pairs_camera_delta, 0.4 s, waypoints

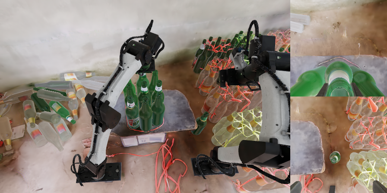R 360 -66 659, 1 10 99, 100 -4 0, 94. L -12 -140 777, -5 2 100, 100 -8 5, 28. Camera 827, -3 -56 -83

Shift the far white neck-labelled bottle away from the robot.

L: position x=-2 y=-5 z=-6 rotation rx=+1.6 ry=-0.1 rz=-0.6 grip=-28
